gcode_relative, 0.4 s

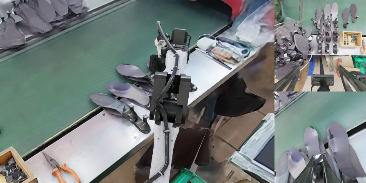R 437 -692 94, 71 -13 -70, -44 -85 -29, 18. L 273 272 339, 49 -1 -87, 1 -100 2, 92. Camera -192 16 878, 51 -51 -69, -69 -72 1

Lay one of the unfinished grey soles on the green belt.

T1 G91 G1 X29.2 Y106.6 Z18.7 A-4.1 B0.7 C1.2 S0.0
